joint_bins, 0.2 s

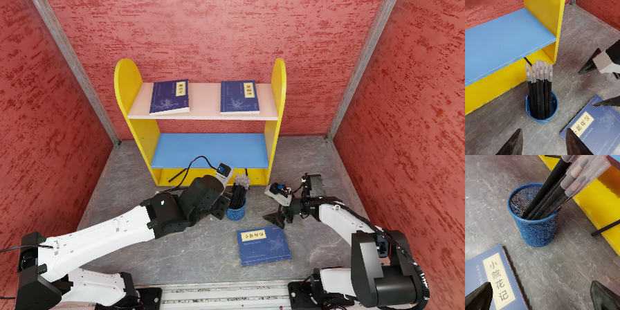R joints 2 76 35 -18 -49 -50, 268 -169 112, 31 76 -57, 92 -39 -3, 92. L joints -62 77 68 -31 -22 -16, 241 -8 261, 66 -45 -60, -57 -82 -1, 41. Camera -125 -22 855, 66 -2 -75, -3 -100 0

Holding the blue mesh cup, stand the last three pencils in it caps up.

128 129 129 127 128 128 255 128 128 128 128 128 128 115
